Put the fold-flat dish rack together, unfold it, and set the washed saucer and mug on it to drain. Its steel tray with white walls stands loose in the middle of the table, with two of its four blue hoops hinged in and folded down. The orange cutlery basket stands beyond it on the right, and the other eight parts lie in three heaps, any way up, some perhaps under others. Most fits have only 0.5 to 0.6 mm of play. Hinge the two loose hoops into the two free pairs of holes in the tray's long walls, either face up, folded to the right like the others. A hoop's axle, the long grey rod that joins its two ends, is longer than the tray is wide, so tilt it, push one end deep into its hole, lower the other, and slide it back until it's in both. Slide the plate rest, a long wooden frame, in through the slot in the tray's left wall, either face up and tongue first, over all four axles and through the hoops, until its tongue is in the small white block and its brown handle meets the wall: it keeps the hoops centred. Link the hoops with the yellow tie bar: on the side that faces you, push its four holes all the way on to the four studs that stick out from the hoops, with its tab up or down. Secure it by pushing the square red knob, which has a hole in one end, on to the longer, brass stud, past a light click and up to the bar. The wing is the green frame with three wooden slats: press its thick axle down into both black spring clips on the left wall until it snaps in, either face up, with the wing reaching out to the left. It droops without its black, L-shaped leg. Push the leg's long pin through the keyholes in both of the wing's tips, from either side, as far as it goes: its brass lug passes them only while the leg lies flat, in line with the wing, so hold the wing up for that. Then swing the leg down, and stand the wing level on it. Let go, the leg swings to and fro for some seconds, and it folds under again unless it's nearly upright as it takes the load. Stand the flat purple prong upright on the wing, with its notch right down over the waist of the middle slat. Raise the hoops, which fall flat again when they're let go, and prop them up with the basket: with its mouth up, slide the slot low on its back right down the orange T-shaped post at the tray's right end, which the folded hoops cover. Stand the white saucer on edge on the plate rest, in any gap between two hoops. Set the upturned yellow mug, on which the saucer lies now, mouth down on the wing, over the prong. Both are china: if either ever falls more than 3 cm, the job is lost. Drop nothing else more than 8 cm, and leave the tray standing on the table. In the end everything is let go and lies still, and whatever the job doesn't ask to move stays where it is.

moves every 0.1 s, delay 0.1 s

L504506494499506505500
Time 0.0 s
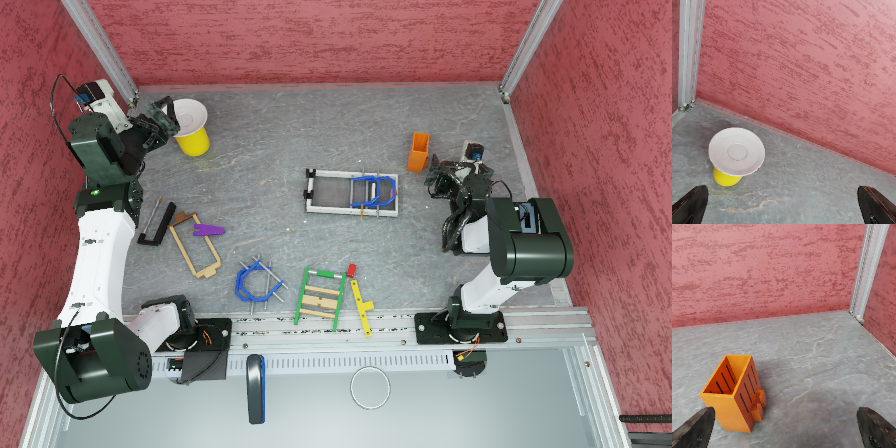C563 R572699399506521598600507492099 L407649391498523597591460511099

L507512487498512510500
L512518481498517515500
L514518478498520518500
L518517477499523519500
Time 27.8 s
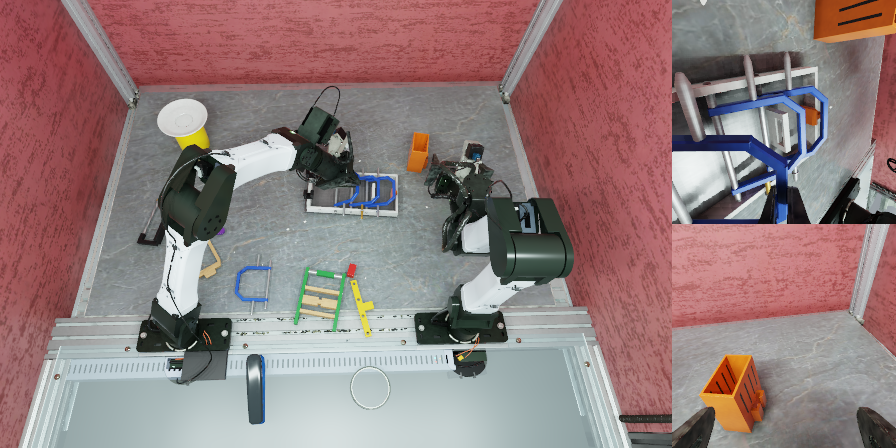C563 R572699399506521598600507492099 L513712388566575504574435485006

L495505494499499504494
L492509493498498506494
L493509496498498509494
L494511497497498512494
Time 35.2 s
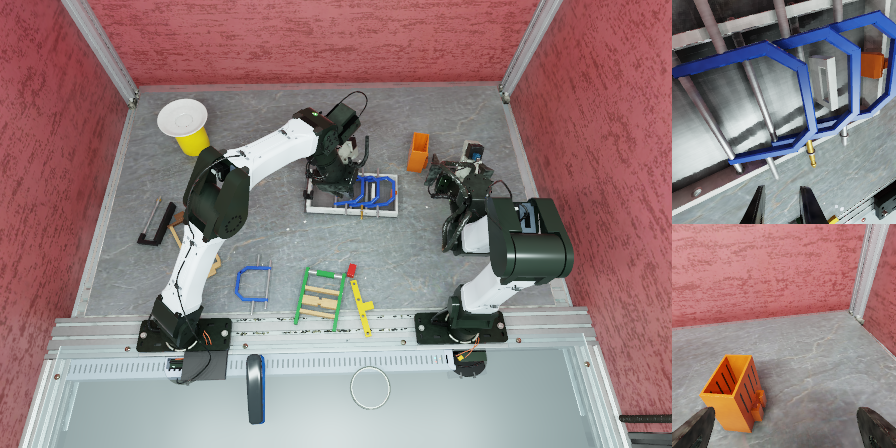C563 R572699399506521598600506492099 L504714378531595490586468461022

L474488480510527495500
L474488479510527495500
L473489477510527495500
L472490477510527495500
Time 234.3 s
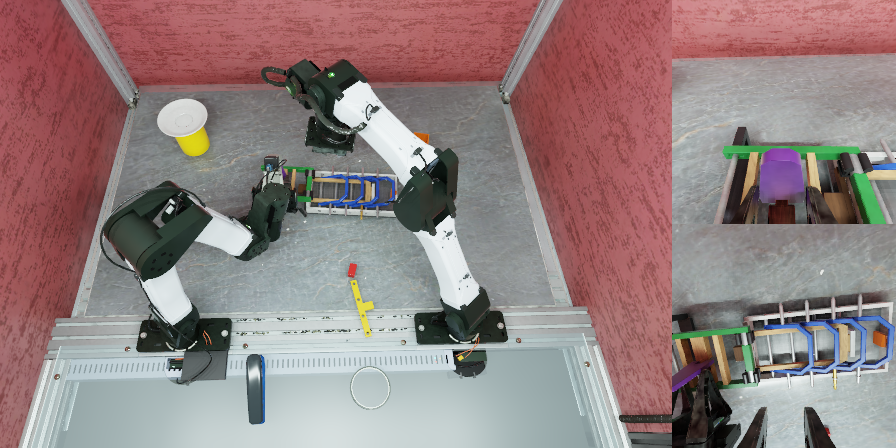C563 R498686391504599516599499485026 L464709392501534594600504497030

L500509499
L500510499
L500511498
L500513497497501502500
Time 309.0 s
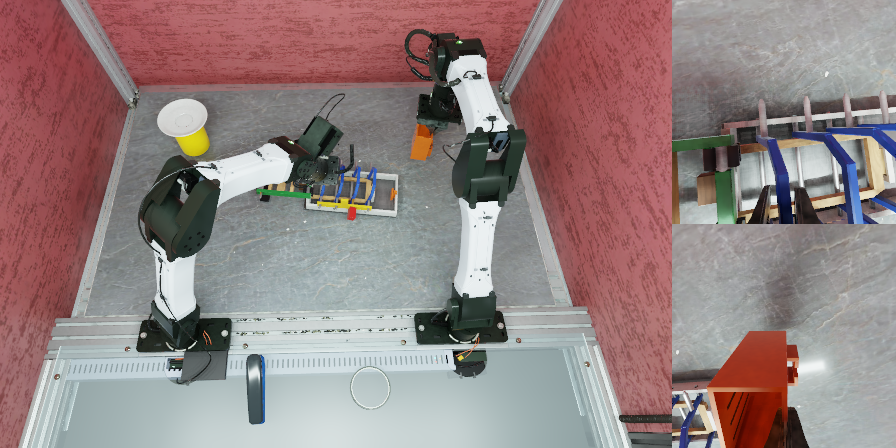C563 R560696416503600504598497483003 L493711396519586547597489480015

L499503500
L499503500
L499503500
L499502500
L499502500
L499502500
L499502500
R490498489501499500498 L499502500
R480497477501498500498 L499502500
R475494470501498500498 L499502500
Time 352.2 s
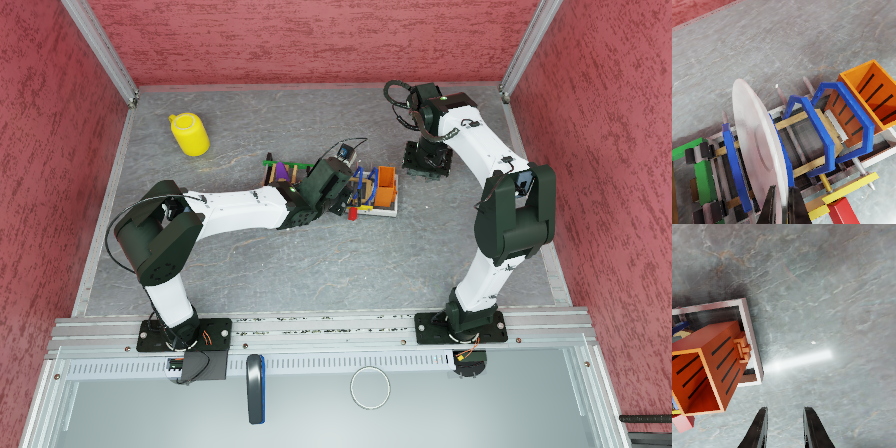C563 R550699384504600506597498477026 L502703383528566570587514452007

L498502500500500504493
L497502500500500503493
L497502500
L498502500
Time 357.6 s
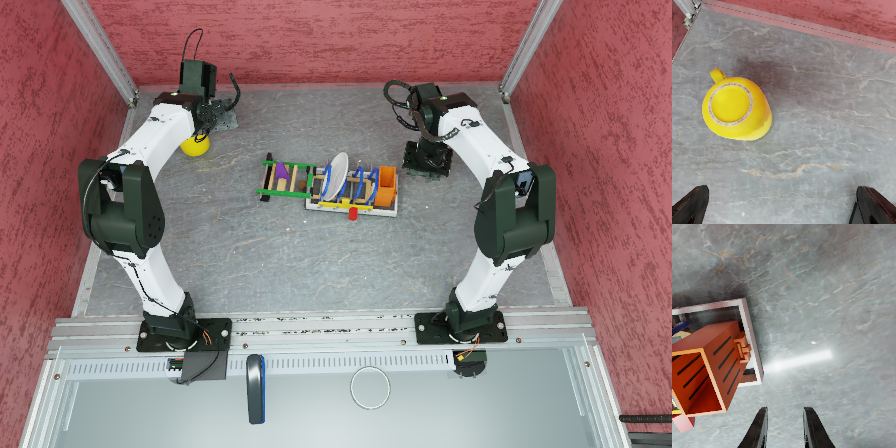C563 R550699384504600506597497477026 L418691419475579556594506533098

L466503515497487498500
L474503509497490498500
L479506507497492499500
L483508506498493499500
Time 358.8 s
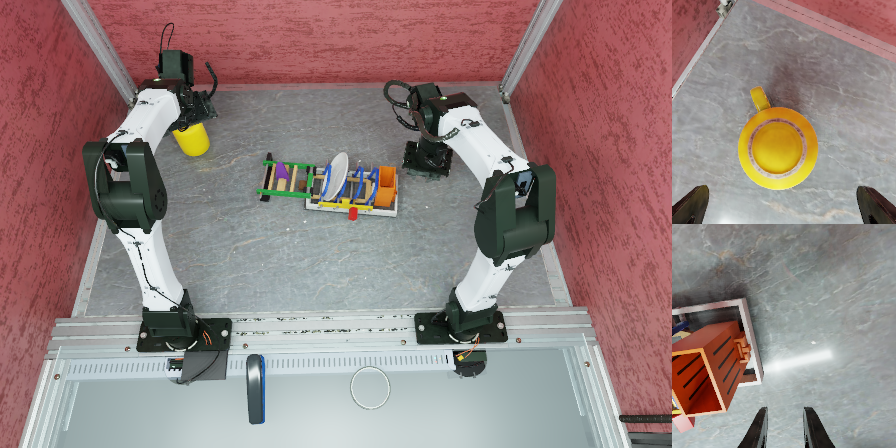C563 R550699384504600506597497477026 L402698427469583547587505549098

L493499504501497500500
L494499501500497500500
L495498501
L495498501
L495498501
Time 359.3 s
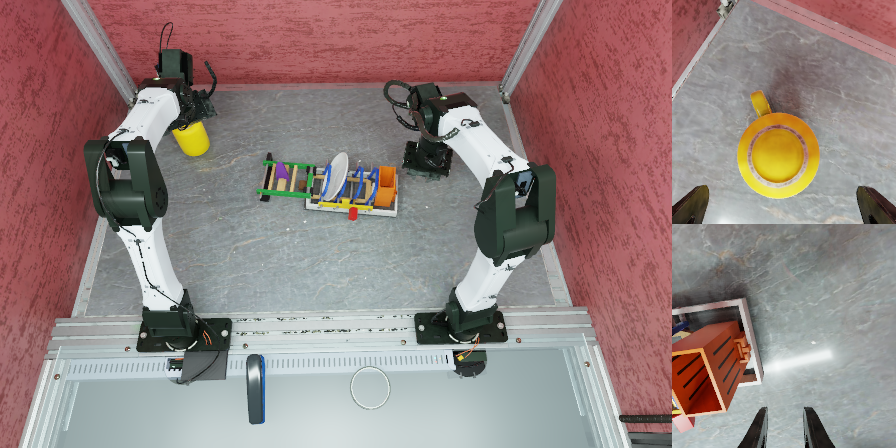C563 R550699384504600506597497477026 L401698428469582547587505549098

L495499500
L496500499
L497501498
L498500499
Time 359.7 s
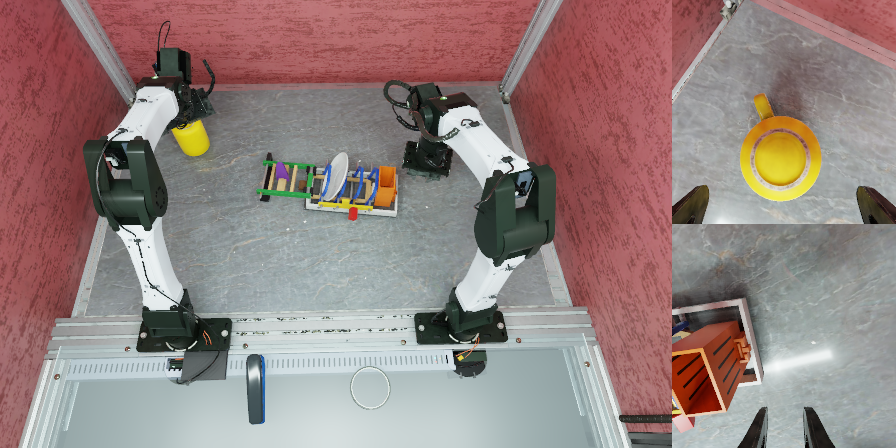C563 R550699384504600506597497477026 L401698428468583546586505551098

hold
hold
hold
hold
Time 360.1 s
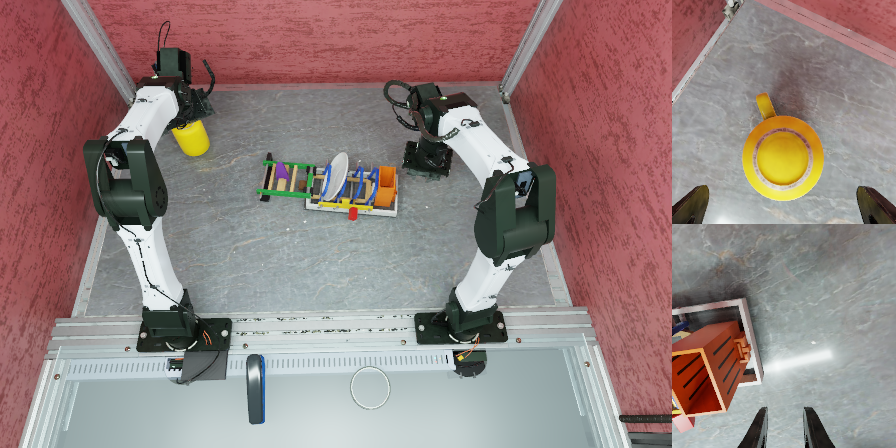C563 R550699384504600506597497477026 L400698428468583546586505551098

hold
L498510505502501500500
L497519510
L497521510
L498526507
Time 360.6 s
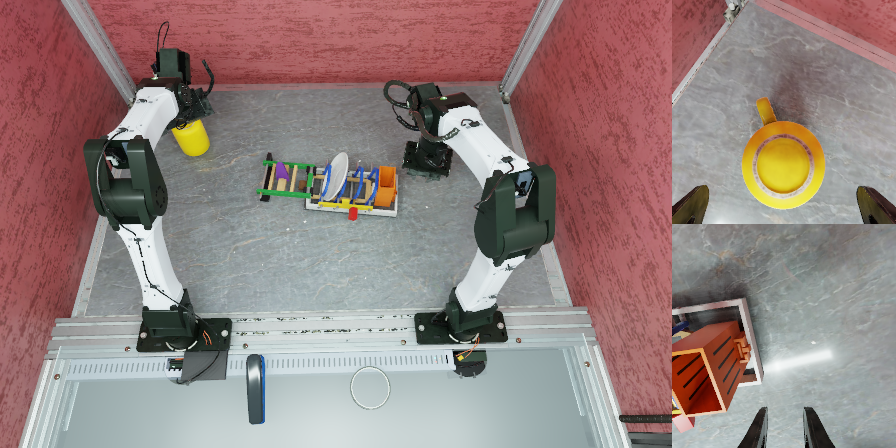C563 R550699384504600506597497477026 L399700430467582547585505552098

L499524505
L500520505
L500514504
L501513503
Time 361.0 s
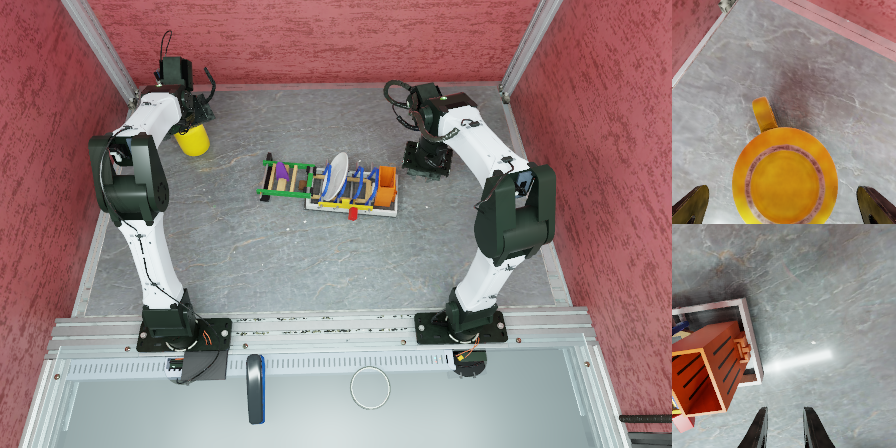C563 R550699384504600506597497477026 L398705431467582546585505553098

L501513502
L501514502
L501517502
L501517501498502500500
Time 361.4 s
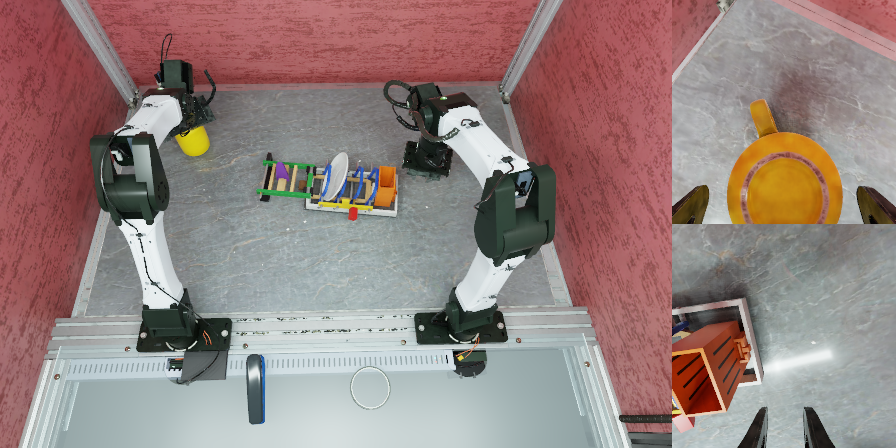C563 R550699384504600506597497477026 L397708432466582547585504553098

L501516501
L502512501
L502507501
L502504501
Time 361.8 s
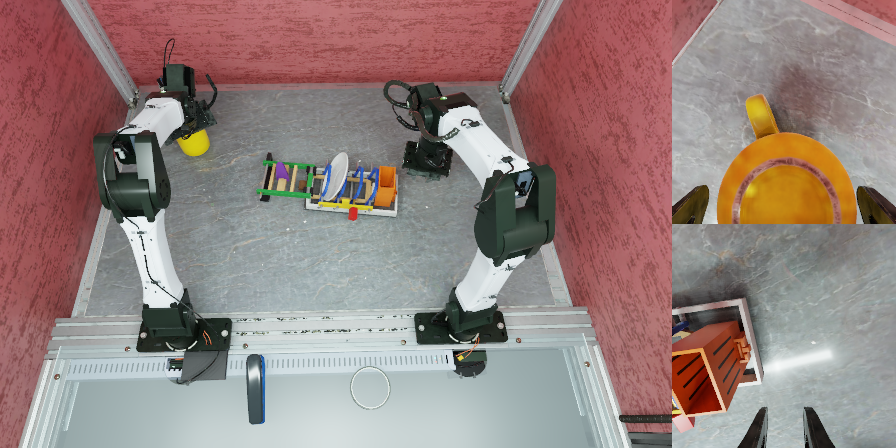C563 R550699384504600506597497477026 L397711432466583545585505553098

L502503501
L502503501
L502503501
L502504500
L502504499
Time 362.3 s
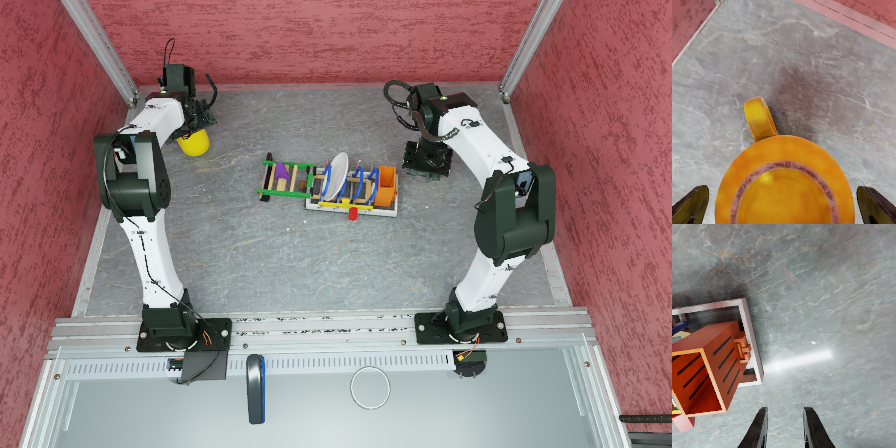C563 R550699384504600506597497477026 L397711432466582546585505552098

L502503499
L502501500
hold
hold
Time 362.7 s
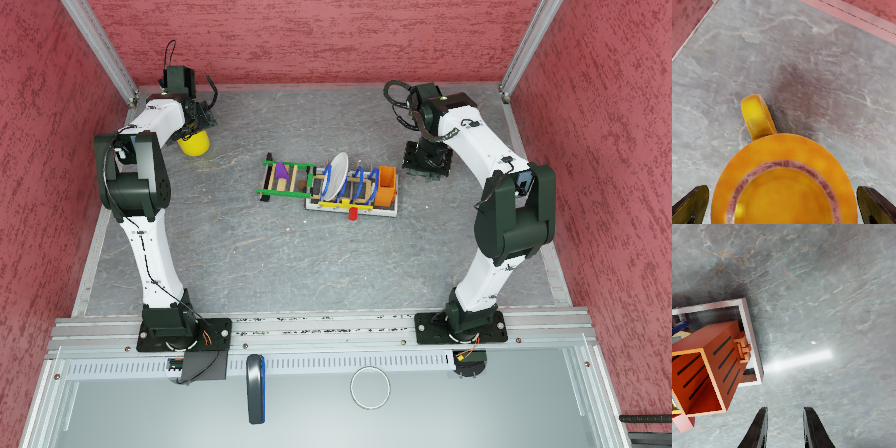C563 R550699383504600506597497477026 L398712432467582546586505551098

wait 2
L500501500
L500502501501499499500
L501503501
L502504501
L502505501
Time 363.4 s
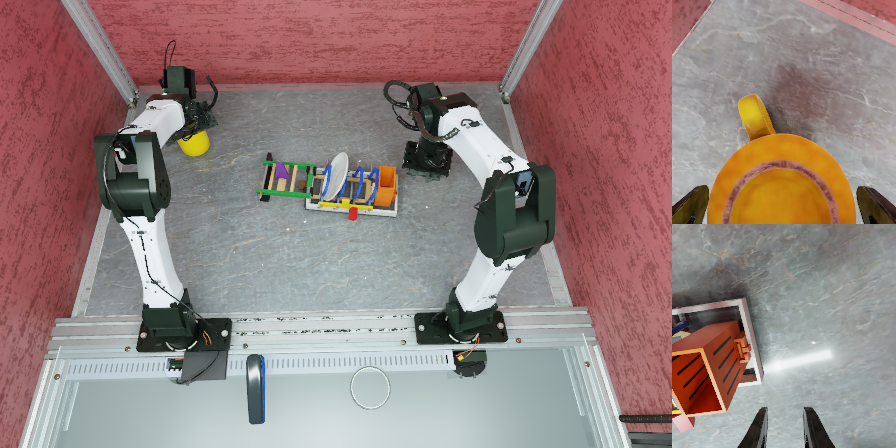C563 R550699383504600506597497477026 L398712432468582547586505551098

L502505502
L501505501
L501504500
L501503500500499500460
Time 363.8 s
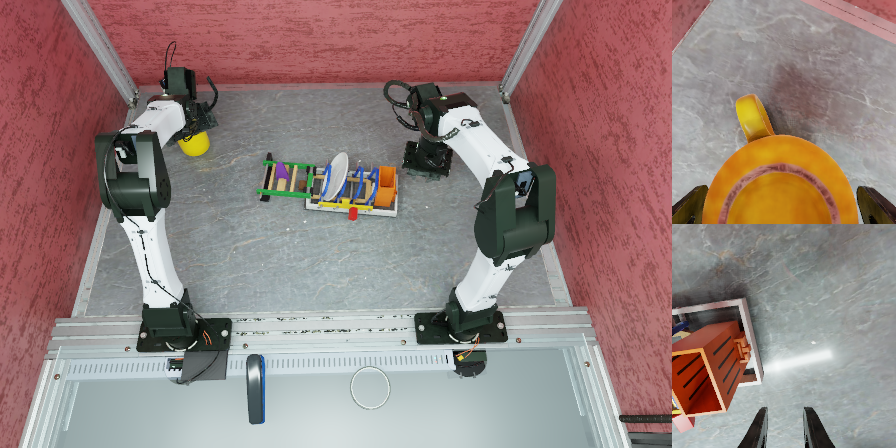C563 R550699383504600506597497477026 L398713433468582547586505551098

L501502500500499500460
L502502500500499500460
L502501500500499500460
L501502500500499500460
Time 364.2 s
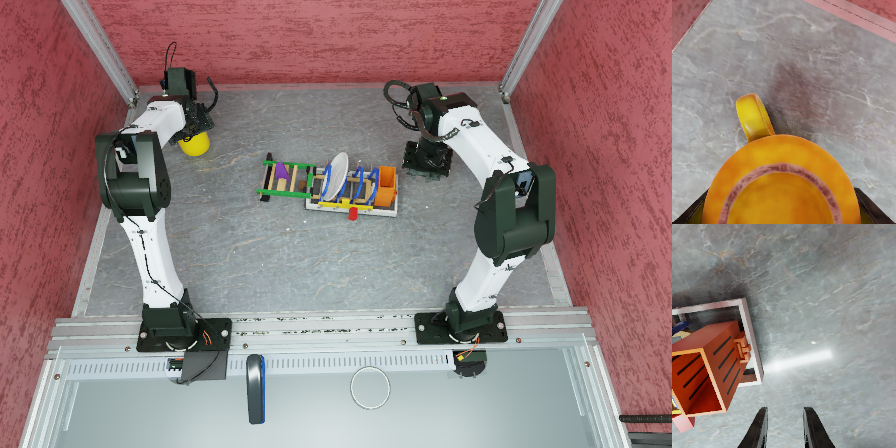C563 R550699383504600506597497477026 L398713433467582547586505551080

L500499497498499500490
L500497493496499500490
L500487497498499500490
L500476500500499500490
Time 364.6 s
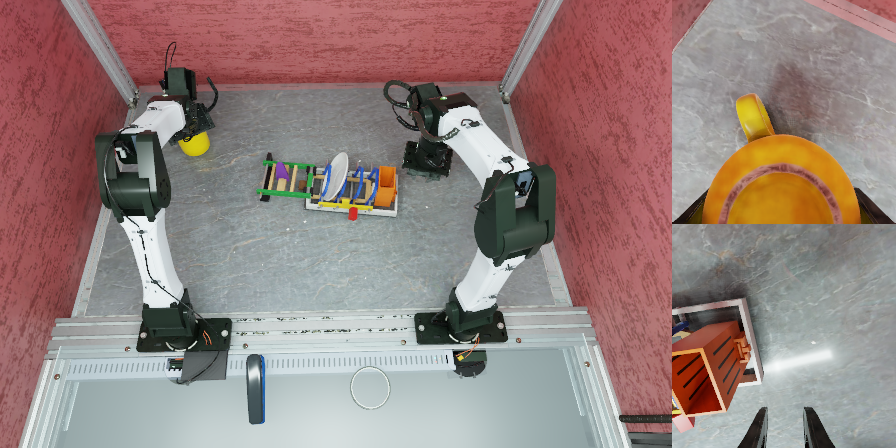C563 R550699383504600506597497477026 L398713432467582547586505552080

L500477501
L500478504
L500478506504501501490
L500478507504501501490
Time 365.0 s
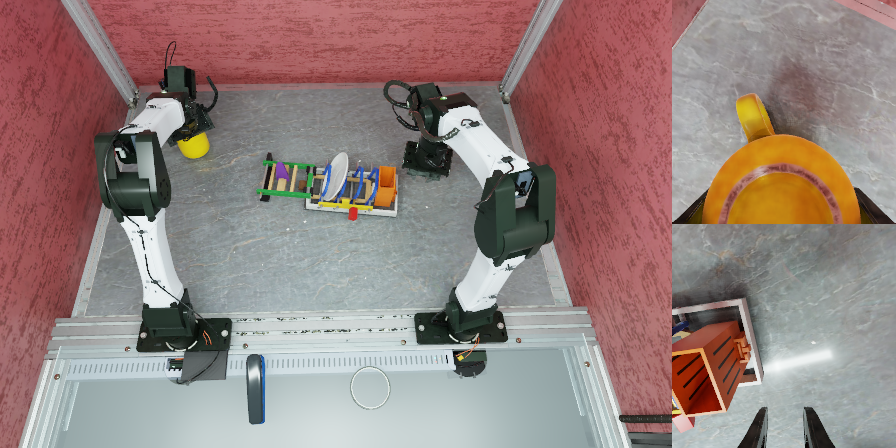C563 R550699383504600506597497477026 L398713431468584543585506552080

L500478508504501501490
L500478508504501501490
L500480508505501501490
L500484507505500501490
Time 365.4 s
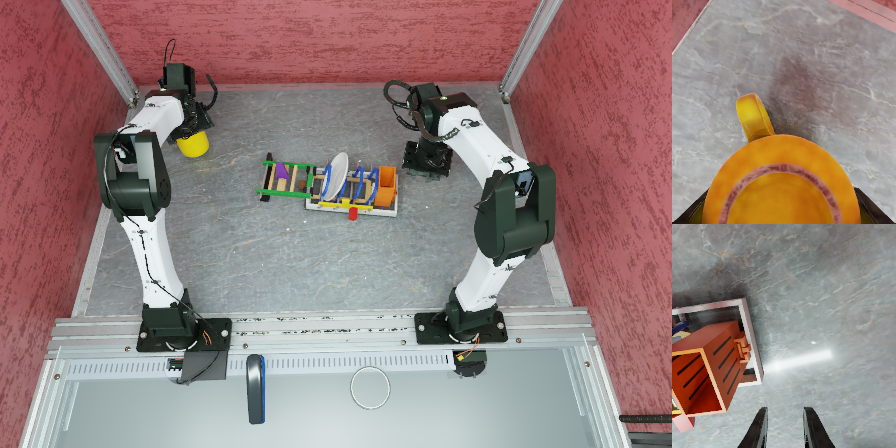C563 R550699383504600506597497477026 L398711431468584543585506552080

L499488504504500501490
L499489504503500501490
L499489504503500501490
L499489504503500501490
L499491503
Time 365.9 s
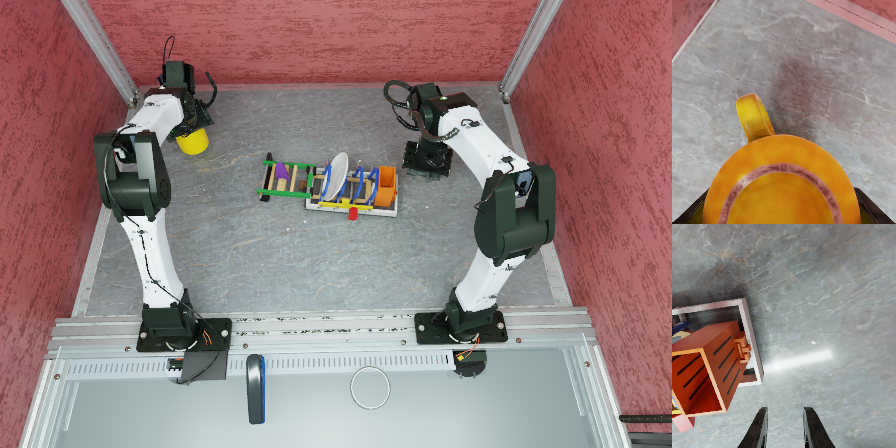C563 R550699383504600506597497477026 L398710432468584544585505552080

L499492502
L499493502
L499493502
L499494501
L499494501
L499495501
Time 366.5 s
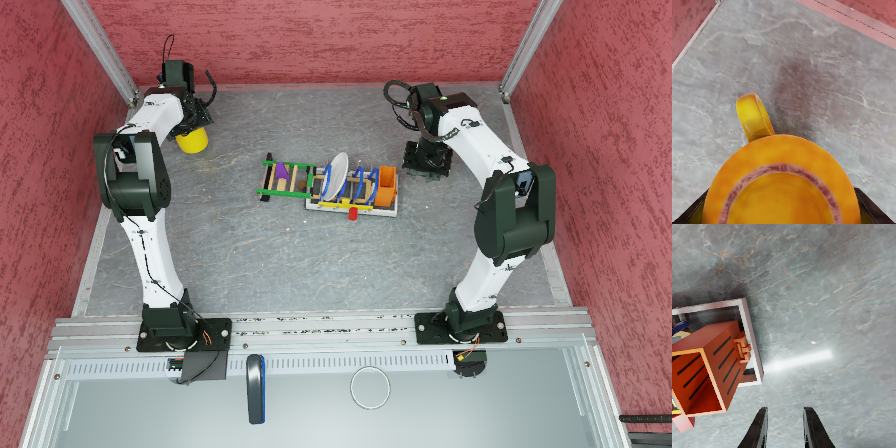C563 R550699383504600506597497477026 L397709432467583545585506552080

L499497501
hold
hold
hold
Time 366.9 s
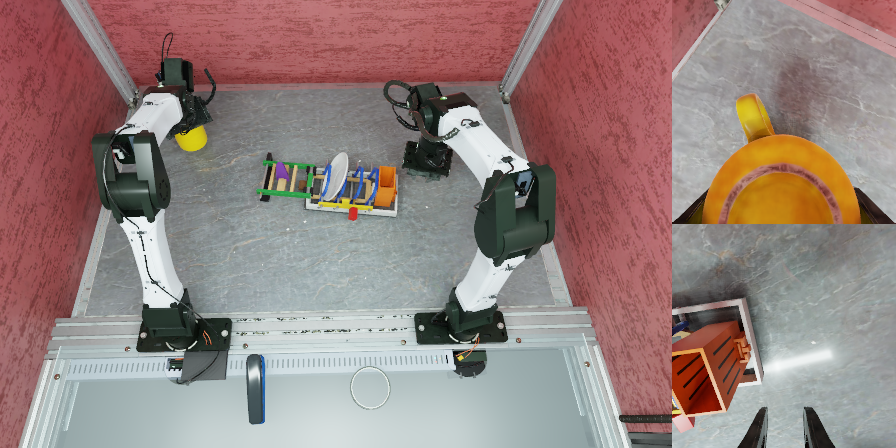C563 R550699383504600506597497477026 L397708433467582546585505552080

L514495497500504499490
L528488495500508499490
L537483492500511499490
L545482488498514499490
L546488483496515499490
L542496480494514499490
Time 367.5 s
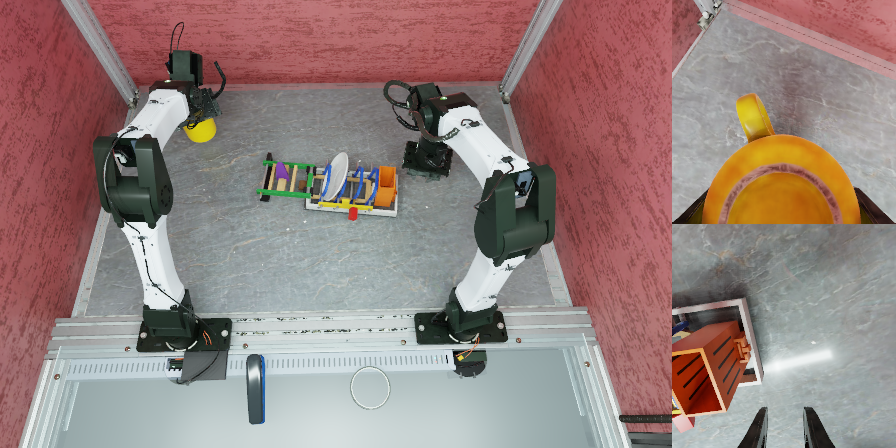C563 R550699383504600506597497477026 L409697433471579554591504542080

L540500477493514499490
L540502474492514499490
L539501474492514499490
L540500473493514499490
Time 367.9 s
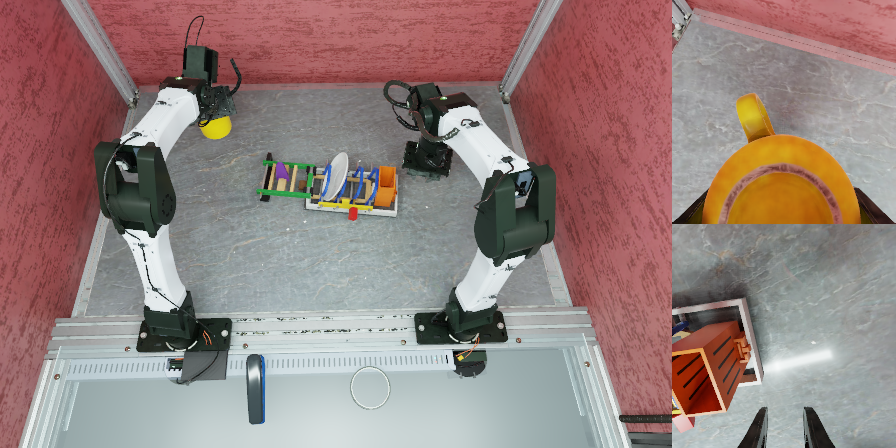C563 R550699383504600506597497477026 L422691430478579557595504530080

L540499472493514499490
L538500471493514499490
L538500470492515499490
L537501468492515500490
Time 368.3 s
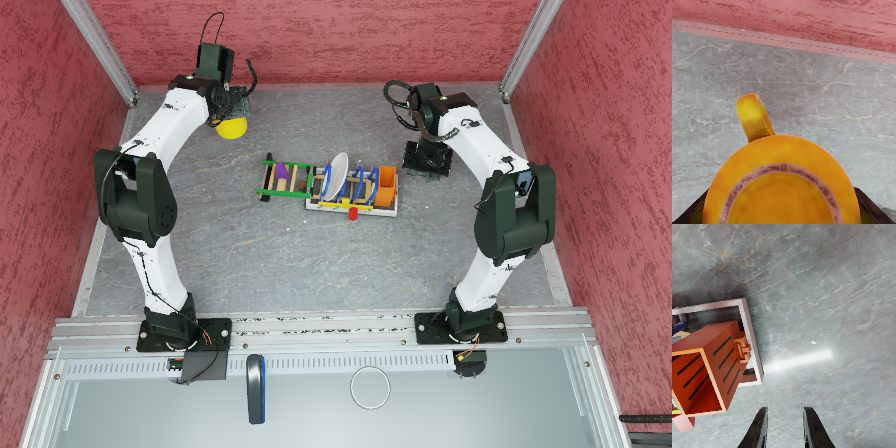C563 R550699383504600506597497477026 L432685425485579560598505519080

L536503468492515500490
L536503466492515500490
L535502465493515500490
L533503465493515500490
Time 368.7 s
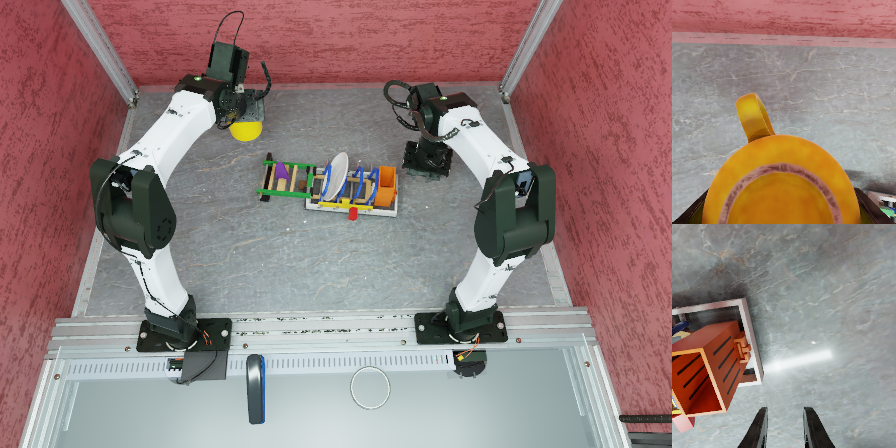C563 R550699383504600506597497477026 L445679418494579561600505503080

L532503463493515500490
L532503462493516500490
L530504463492515501490
L528506463492515501490
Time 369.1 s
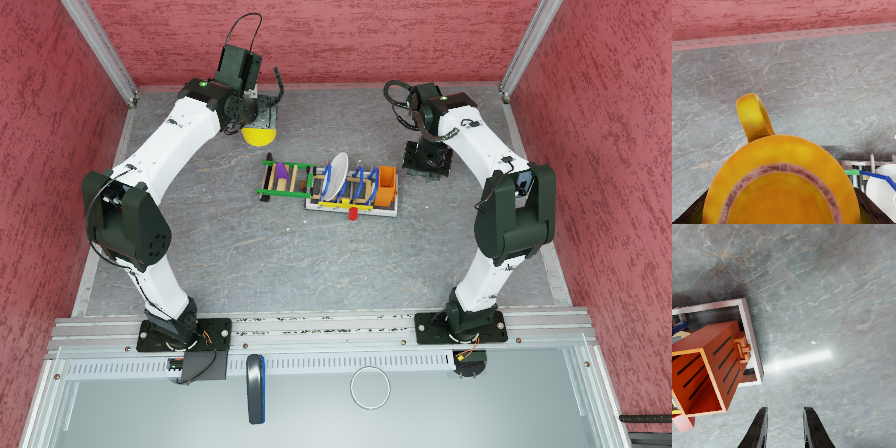C563 R550699383504600506597497477026 L455673409502578562599505489080

L525509465492514501490
L521511468493512501490
L517514472493511501490
L513516478493509501490
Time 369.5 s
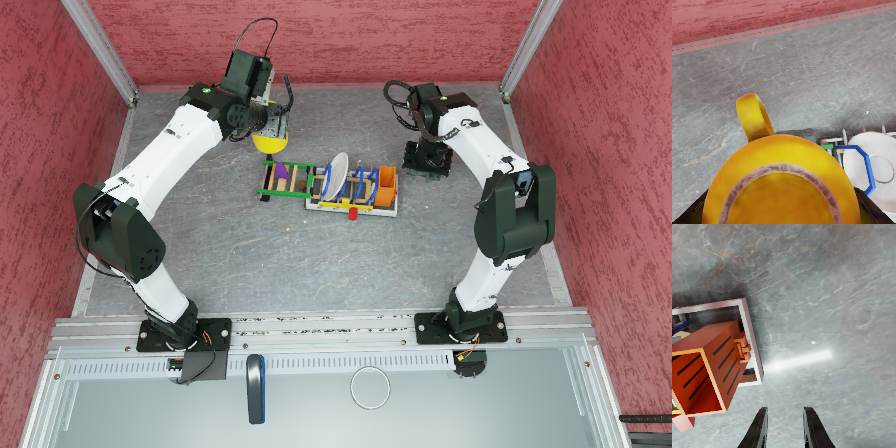C563 R550699383504600506597497477026 L462670402508579561598506479080

L509523485493506501490
L507527489493504501490
L506530491493503501490
L507527493494503500490
